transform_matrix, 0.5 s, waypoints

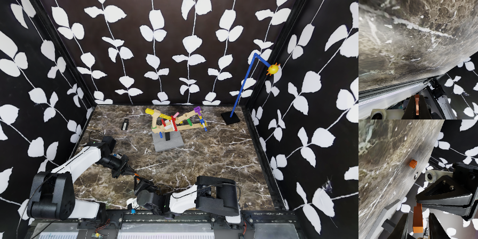R 161 140 96, 74 59 -31, -7 53 85, 28. L 194 174 91, -11 -69 -72, 66 -59 46, 4. Camera -118 -48 892, 64 -1 -77, 0 -100 1
right matrix: -0.667 -0.067 0.742 0.161 0.608 0.527 0.594 0.140 -0.431 0.847 -0.310 0.096; gripper: 0.028
left matrix: 0.739 0.664 -0.112 0.194 0.424 -0.588 -0.688 0.174 -0.523 0.461 -0.717 0.091; gripper: 0.004

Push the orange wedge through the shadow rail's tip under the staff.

right matrix: -0.663 -0.070 0.745 0.162 0.610 0.527 0.592 0.139 -0.434 0.847 -0.306 0.096; gripper: 0.029
left gripper: 0.000
